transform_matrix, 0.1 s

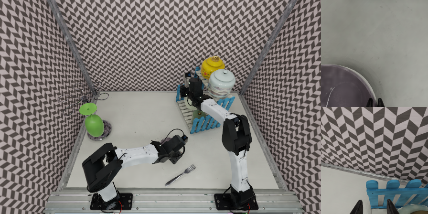R 613 -80 197, 89 24 -39, 27 -96 0, 29. L 232 -21 55, 41 -37 -83, -73 -68 -6, 7. Camera -130 65 882, 64 0 -77, 0 -100 0
right matrix: 0.373 0.266 0.889 0.613 0.106 -0.964 0.244 -0.080 0.922 0.003 -0.387 0.197; gripper: 0.029
left matrix: 0.538 -0.735 0.413 0.232 -0.638 -0.675 -0.370 -0.021 0.551 -0.064 -0.832 0.055; gripper: 0.007

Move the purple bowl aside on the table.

right matrix: 0.373 0.264 0.889 0.613 0.106 -0.964 0.242 -0.080 0.922 0.004 -0.387 0.197
left matrix: 0.535 -0.741 0.407 0.231 -0.646 -0.669 -0.369 -0.020 0.545 -0.066 -0.836 0.062; gripper: 0.000
